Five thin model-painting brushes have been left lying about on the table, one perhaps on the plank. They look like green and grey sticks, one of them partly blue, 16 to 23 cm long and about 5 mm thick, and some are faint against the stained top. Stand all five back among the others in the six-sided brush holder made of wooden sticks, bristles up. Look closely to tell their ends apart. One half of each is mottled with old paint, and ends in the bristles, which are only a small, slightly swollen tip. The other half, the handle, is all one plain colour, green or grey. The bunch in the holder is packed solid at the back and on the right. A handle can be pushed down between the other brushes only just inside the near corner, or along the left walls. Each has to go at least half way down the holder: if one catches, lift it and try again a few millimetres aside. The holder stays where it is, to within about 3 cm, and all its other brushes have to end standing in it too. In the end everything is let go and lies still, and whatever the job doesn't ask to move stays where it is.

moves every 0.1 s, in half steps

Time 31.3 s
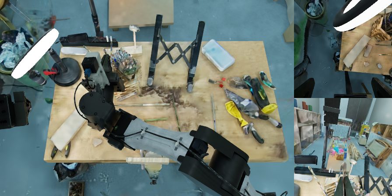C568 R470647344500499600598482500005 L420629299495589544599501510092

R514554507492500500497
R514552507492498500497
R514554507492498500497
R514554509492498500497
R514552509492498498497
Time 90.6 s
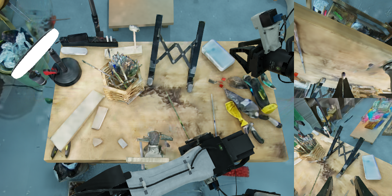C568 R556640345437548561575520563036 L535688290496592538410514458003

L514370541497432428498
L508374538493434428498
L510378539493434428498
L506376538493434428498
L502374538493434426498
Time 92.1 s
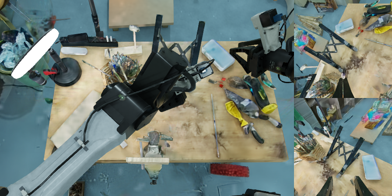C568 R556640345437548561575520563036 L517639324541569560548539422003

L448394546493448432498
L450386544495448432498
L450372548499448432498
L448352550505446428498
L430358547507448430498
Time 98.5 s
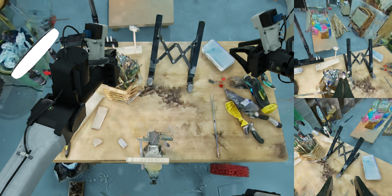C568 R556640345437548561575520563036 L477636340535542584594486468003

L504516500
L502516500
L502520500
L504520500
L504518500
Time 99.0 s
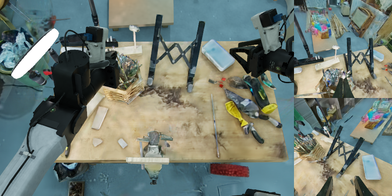C568 R556640345437548561575520563036 L477639340535541584594486468003

L504520500
L504522500
L504522500
L506524502
L506522502
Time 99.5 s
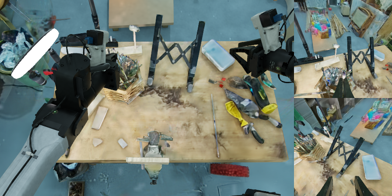C568 R556640345437548561575520563036 L477641340535541584594485468003

L506524502
L506522502
L506518502
L506516502
L506516502
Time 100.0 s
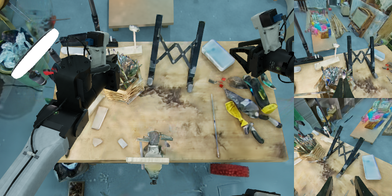C568 R556640345437548561575520563036 L477642340535541584594485468003

L506514502
L504512502
L500508502
L498506502
L500506502
L500504502
L498504502
L498504502
L498504502
L498504502
L498504502
L500504502
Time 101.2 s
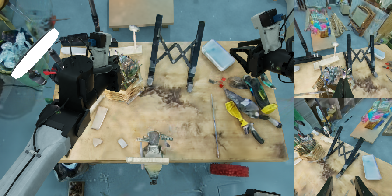C568 R556640345437548561575520563036 L478644340535542584594486468003

hold
hold
hold
hold
L500500500500500500514
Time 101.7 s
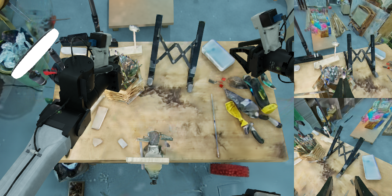C568 R556640345437548561575520563036 L478644340535542584594486468005

L500500500500500500512
L500500500502500500508
hold
hold
hold
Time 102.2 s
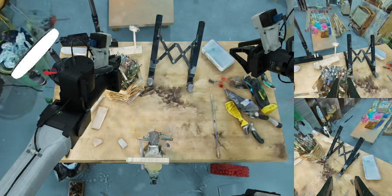C568 R556640345437548561575520563036 L478644340535542584594486468015

hold
hold
L496490494
L495480488
L489460471
L484436457502502500500
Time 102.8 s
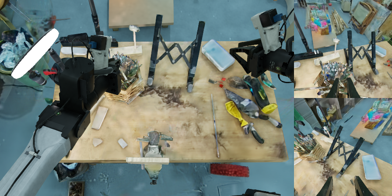C568 R556640345437548561575520563036 L477645337534546582594486469015

L495410440508512508500
L509398434511520517500
L545414444517538531500
L570436453520552541500
L586472460518562549520
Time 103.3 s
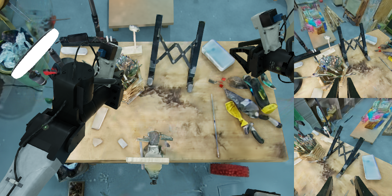C568 R556640345437548561575520563036 L483637325540552575588501452020

L592490466518568551520
L595504470518570551509
L596508468518572549500
L596510466520574549500
L594510468520574547500
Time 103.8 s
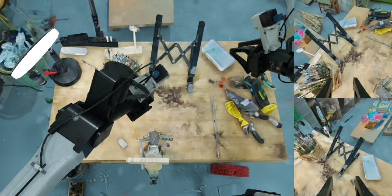C568 R556640345437548561575520563036 L502644318549566557554529421034

L592512468520574547500
L589514470520574545500
L585518472520574545500
L583522476518572547500
L579528476518572547500
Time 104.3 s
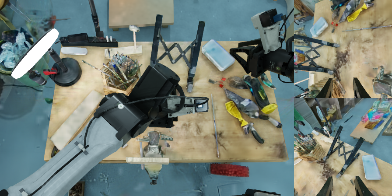C568 R556640345437548561575520563036 L521654310546580537501541409034

L577534479520572547500
L573540475520572545500
L573542473520572543500
L571544471518572541500
L571544471518572539500
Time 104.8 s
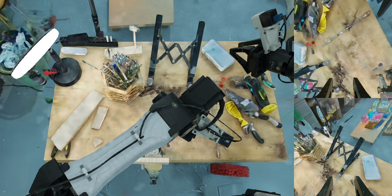C568 R556640345437548561575520563036 L536668302533592523447538424034

L571542473518574539500
L571542475518576537500
L567540481518574535500
L561538487518574535500
L552534490517568533500
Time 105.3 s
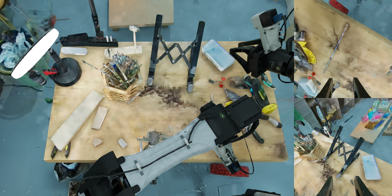C568 R556640345437548561575520563036 L549680294516597518411522460034

L546534494515564529500
L536532494513554523500
L530532495511548521500
L522530493509538516500
L520530495507532512500
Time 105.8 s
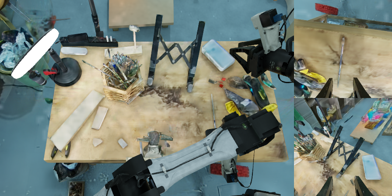C568 R556640345437548561575520563036 L556689291507598521401509491034

L510522496504520508500
L508514498502512504500
L506502502502508502500
L506500502
L506500502
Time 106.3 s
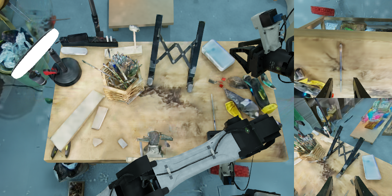C568 R556640345437548561575520563036 L556692290505598521400506497034

L506498500
L506498500
L506498500
L506498500
L506498500
L506498502
L504498500
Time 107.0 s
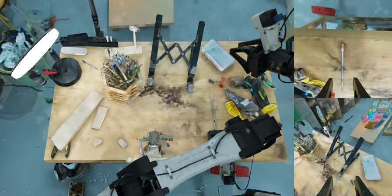C568 R556640345437548561575520563036 L557692291506597522400506498034

hold
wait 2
L500508498
L502518496
L500530492
L497542488
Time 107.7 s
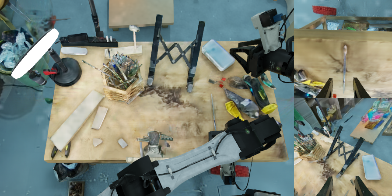C568 R556640345437548561575520563036 L558695291507597522400507499034

L495538486
L494528490498502502500
L496522492
L494518494
L496512494
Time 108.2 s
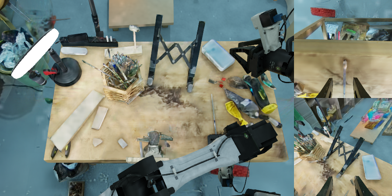C568 R556640345437548561575520563036 L559700289506597522400506500034

L496512492
L494514492
L492514494
L490514494
L488518493
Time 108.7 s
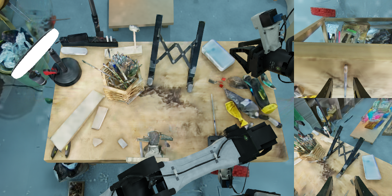C568 R556640345437548561575520563036 L559701289507597523400507501034

L486524493496498502490
L484530491496498504490
L482536489494500504486
L483542487494500504491
L481542487492500506489
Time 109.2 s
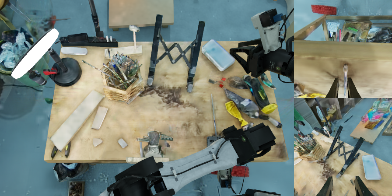C568 R556640345437548561575520563036 L559701290508596525400509501014

L481540485490500506493
L483540485490500506500
L483540483490500508500
L483540483490500508500
L483540483490500508500
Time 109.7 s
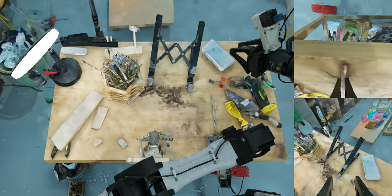C568 R556640345437548561575520563036 L559701290509596526400509501008

L483540483490500508492
L483540483490500508492
L483540483490500508500
L483540483490500508500
L483540483490500508500
L483540483490500508498
L483540483490500508498
L483540483490500508498
L483540483490500508498
L483538483490500508498
L483540483490500508498
L483540483490500508498
L483540483490500508498
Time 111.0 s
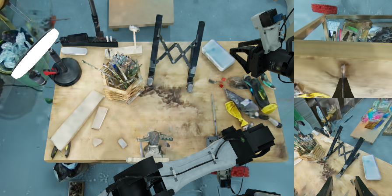C568 R556640345437548561575520563036 L559701290509596526400509501003

L488510493498500504498
L494480504506500500498
L485456513506494496498
L477434521508490492498
L471408531505474478498
L474382541504460466498
L476360553498444450498
L475356555495436442498
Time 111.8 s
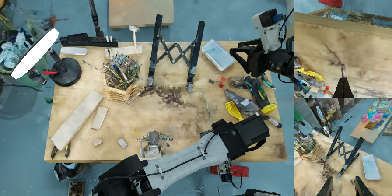C568 R556640345437548561575520563036 L554690295516594529404521484003

L472366545487432437498
L472374537483430437498
L470380535481430435498
L468380535481430435498
L464376536481432435498
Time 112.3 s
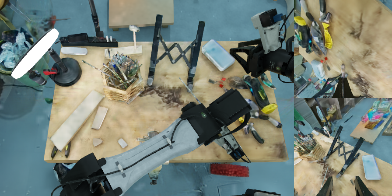C568 R556640345437548561575520563036 L549671305536587534432549446003

L466372539483432435498
L464372542485432433498
L462372544485432433498
L454376550485432435498
L448376552487434433498
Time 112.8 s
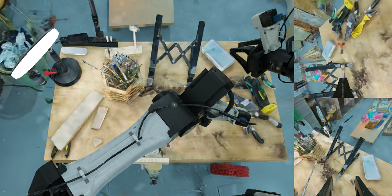C568 R556640345437548561575520563036 L544652316549573547481562424003

L438382553487436431498
L426386553489438429498
L416392550487440429498
L410398546487440429498
L410402544485440429498
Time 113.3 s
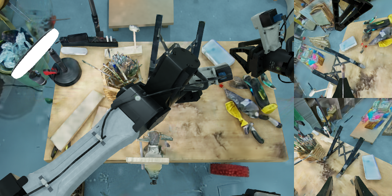C568 R556640345437548561575520563036 L530636329553555565536555424003

L410406542485438431498
L412404540485436433498
L412400538485432435498
L406394538487430435498
L400382540493426434498
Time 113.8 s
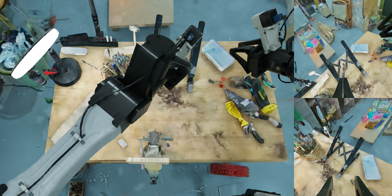C568 R556640345437548561575520563036 L517627337543548577576526441003

L382380535497426432498
L369388528501428434498
L357410514503438442498
L358430502506450450498
L374464488506464464498
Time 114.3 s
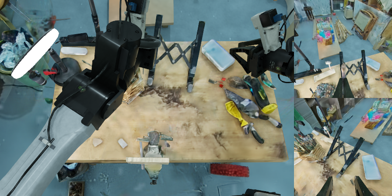C568 R556640345437548561575520563036 L494617343525540588597497474003

L395492485505476476498
L421514484505486484498
L437524487505492488498
L459514486504496490498
L471500487504498492498
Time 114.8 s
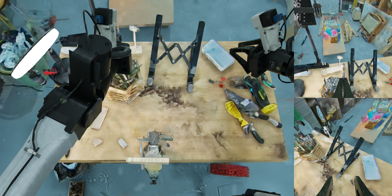C568 R556640345437548561575520563036 L481626343519539590598492483003

L481480485506500492498
L483470487508498492498
L485464487508498492498
L485466487508498492498
L485466487508498492498
L485466487508498492498
L485466487508498494498
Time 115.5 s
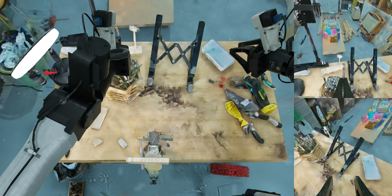C568 R556640345437548561575520563036 L481626343520539590598491482003

L485468487508498494498
L486472491506498494498
L490480494504498494498
L490484496504498496498
L490484494
L490484494
L490484494
L490482494504498496498
L490482496504498496498
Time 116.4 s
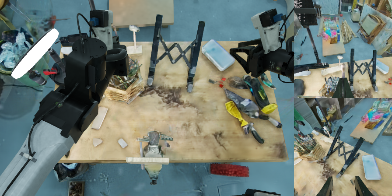C568 R556640345437548561575520563036 L480624342520538591598491483003

L492484496
L494488496
L494488496
L494488496
L494488496
L494488496
L494490498
L496494498
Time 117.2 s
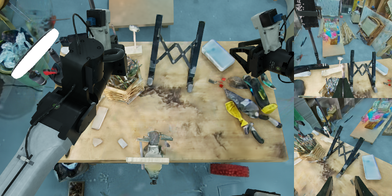C568 R556640345437548561575520563036 L479623341520536591598490483003

L498498500
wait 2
L500506500
L500512500
L498514498
L498516498
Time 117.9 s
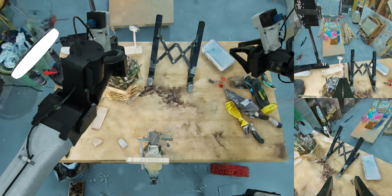C568 R556640345437548561575520563036 L479624341519536591598489483003

L498514498
L500512498
L500516498
L500516500
L500514500
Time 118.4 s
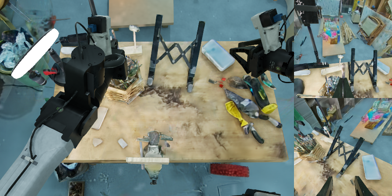C568 R556640345437548561575520563036 L479627341520536591598489483003

L500514500
L500516500
L500516498
L500516498
L500514500
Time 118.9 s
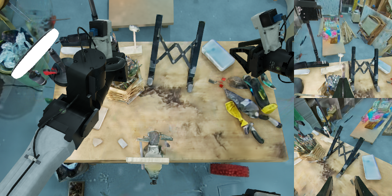C568 R556640345437548561575520563036 L479630341520536591598489483003

L500514500
L500516500
L500518500
L500516500
L500516498
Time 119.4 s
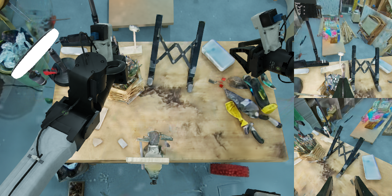C568 R556640345437548561575520563036 L479633341520536591598489483003

L500518498
L500516498
L500516498
L500516498
L500516498
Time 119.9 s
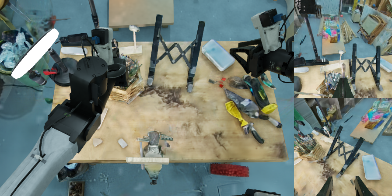C568 R556640345437548561575520563036 L479637341520536591598489483003

L500516498
L500516498
L500516498
L502516498
L502516498
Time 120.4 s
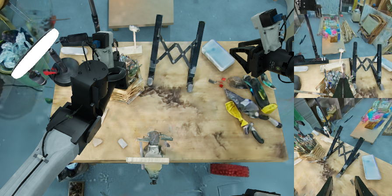C568 R556640345437548561575520563036 L479639340520535591598489483003

L502516500
L502520498
L502520498
L502522498
L502522500
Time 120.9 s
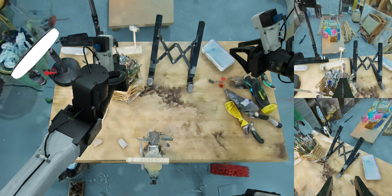C568 R556640345437548561575520563036 L478642340520535592598489483003

L502522500
L502522500
L502526500
L504526500
L504528500
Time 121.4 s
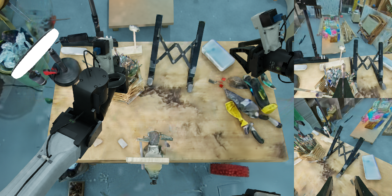C568 R556640345437548561575520563036 L478644340520534592598489483003

L504524500494500504498
L502520502494500504498
L502518502
L504518502
L504518502
L504518502
L504518502
L504518502
L502518502
L502518502
L502516504
